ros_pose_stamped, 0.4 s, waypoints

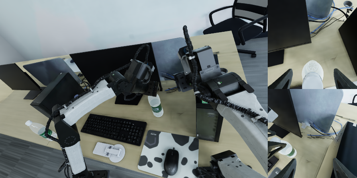R 289 -239 307, 83 20 -51, 24 -97 0, 66. L 344 -83 223, 58 -30 -76, -47 -88 -2, 73. Camera -148 -180 710, 70 26 -67, 5 -95 -32
right_pose: {position: {x: 0.2895, y: -0.2395, z: 0.3067}, orientation: {x: -0.863, y: -0.106, z: -0.490, w: 0.058}}
right_gripper: {position: 0.0663}
left_pose: {position: {x: 0.3443, y: -0.0828, z: 0.2230}, orientation: {x: 0.909, y: -0.232, z: 0.339, w: 0.077}}
left_gripper: {position: 0.0728}

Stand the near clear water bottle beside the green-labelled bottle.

right_pose: {position: {x: 0.2893, y: -0.2393, z: 0.3066}, orientation: {x: -0.864, y: -0.104, z: -0.489, w: 0.060}}
right_gripper: {position: 0.0664}
left_pose: {position: {x: 0.3375, y: -0.0805, z: 0.2144}, orientation: {x: 0.915, y: -0.228, z: 0.323, w: 0.080}}
left_gripper: {position: 0.0722}
